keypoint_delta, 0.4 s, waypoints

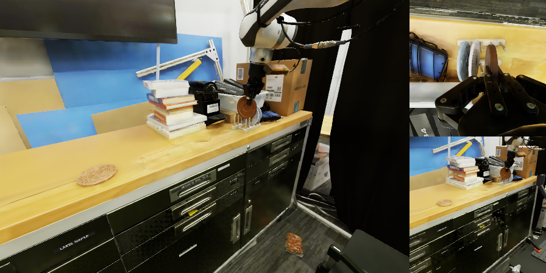R 206 147 757, -13 98 11, -77 -3 -64, 13. Camera 626, -2 38 92, 100 4 0

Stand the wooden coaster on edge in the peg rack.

R498531500490500491509501507
